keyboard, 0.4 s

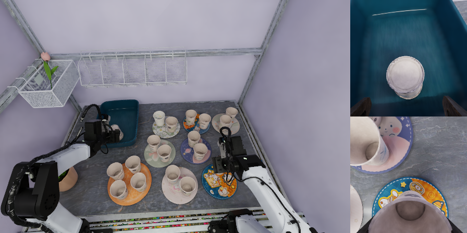R 217 709 321, -6 91 42, 99 0 13, 69. L -349 716 504, 1 65 76, 100 0 -1, 84. Camera 818, 0 76 66, 100 0 0

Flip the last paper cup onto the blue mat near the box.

R> a1 f22 w4 x5 L> f30 w33
